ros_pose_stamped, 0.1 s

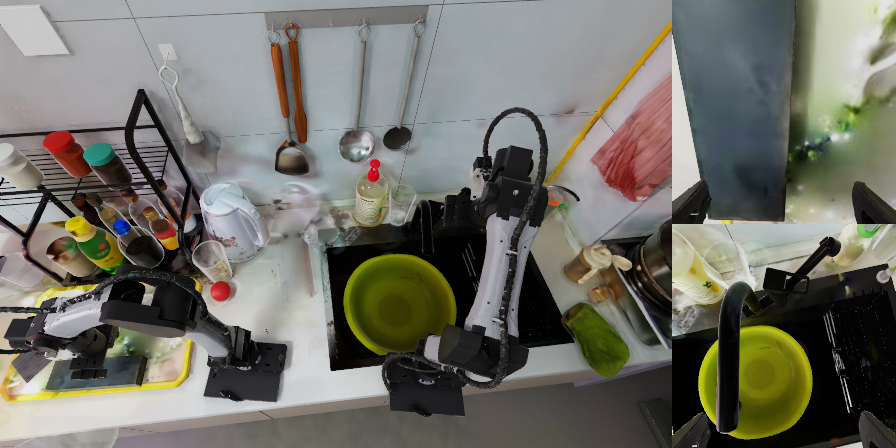R 271 -279 328, 49 -1 -87, -3 -100 0, 93. L -36 551 87, -2 11 -99, 99 17 0, 89. Camera -194 -8 957, 56 3 -83, 7 -100 1
right_pose: {position: {x: 0.2707, y: -0.2786, z: 0.3278}, orientation: {x: 0.967, y: -0.012, z: 0.253, w: 0.004}}
right_gripper: {position: 0.0932}
left_pose: {position: {x: -0.0357, y: 0.5507, z: 0.0873}, orientation: {x: -0.645, y: -0.762, z: -0.034, w: 0.043}}
left_gripper: {position: 0.0887}

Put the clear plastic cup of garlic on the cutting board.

right_pose: {position: {x: 0.2708, y: -0.2785, z: 0.3279}, orientation: {x: 0.967, y: -0.013, z: 0.253, w: 0.004}}
left_pose: {position: {x: -0.0077, y: 0.5185, z: 0.1051}, orientation: {x: -0.618, y: -0.785, z: -0.038, w: 0.038}}
left_gripper: {position: 0.0898}
